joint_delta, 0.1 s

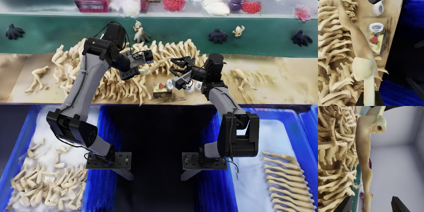R joints 2 79 49 18 -61 -92, 360 -69 275, 45 89 -10, 20 1 98, 52. L joints -17 87 101 -76 19 57, 312 84 290, 32 -42 -85, -94 -26 -22, 11. Camera -162 -7 884, 46 0 -89, 0 -100 1

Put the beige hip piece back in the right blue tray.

R504508488527484485501 L500500499500500500490
